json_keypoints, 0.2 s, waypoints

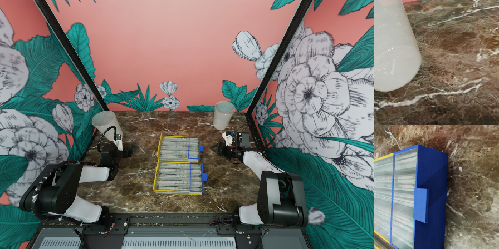R 342 -222 97, 46 63 -63, -1 -70 -72, 46. L 387 334 65, 88 19 -44, 10 -97 -21, 96. Camera -52 -61 799, 64 -1 -77, 0 -100 1
{"right": {"points": [287.1, -298.1, 172.0, 342.4, -199.3, 120.4, 341.4, -245.3, 73.3]}, "left": {"points": [282.2, 311.0, 118.3, 393.2, 277.4, 52.8, 381.4, 390.0, 77.4]}}

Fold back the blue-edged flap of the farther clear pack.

{"right": {"points": [295.9, -293.9, 167.9, 342.0, -184.8, 129.7, 339.5, -222.6, 75.6]}}
